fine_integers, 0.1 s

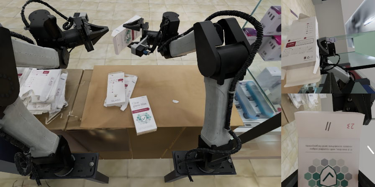R 466 35 207, 18 98 -1, 2 1 100, 81. L 402 107 271, 39 -92 6, -14 1 99, 0. Camera -85 -5 555, 58 -3 -82, -2 -100 2
46568,3467,20708,2196,21429,21225,8089,40240,10695,27113,15119,2060,4208,0

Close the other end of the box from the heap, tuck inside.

46281,3812,20508,2064,21502,21293,7830,40315,10058,26403,15172,2047,3940,15
